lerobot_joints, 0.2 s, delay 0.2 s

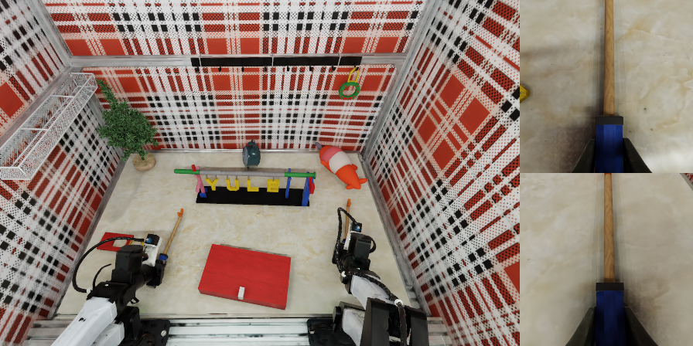R joints -14 64 9 8 1 1, 253 -372 20, 67 -19 -71, -27 -96 0, 24. L joints -6 39 7 -20 2 4, 204 276 22, 62 -11 -78, -18 -98 -1, 24. Camera -124 -61 882, 65 -1 -76, -1 -100 0
{"right_j1.pos": -13.9, "right_j2.pos": 63.6, "right_j3.pos": 9.0, "right_j4.pos": 8.4, "right_j5.pos": 1.3, "right_j6.pos": 1.5, "right_grip.pos": 27, "left_j1.pos": -5.9, "left_j2.pos": 38.9, "left_j3.pos": 7.4, "left_j4.pos": -20.2, "left_j5.pos": 2.5, "left_j6.pos": 4.3, "left_grip.pos": 27}

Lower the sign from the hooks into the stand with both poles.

{"right_j1.pos": -14.5, "right_j2.pos": 65.7, "right_j3.pos": 8.1, "right_j4.pos": 12.7, "right_j5.pos": 0.9, "right_j6.pos": 1.1, "right_grip.pos": 0, "left_j1.pos": -6.0, "left_j2.pos": 38.8, "left_j3.pos": 7.6, "left_j4.pos": -20.5, "left_j5.pos": 2.3, "left_j6.pos": 4.3, "left_grip.pos": 0}
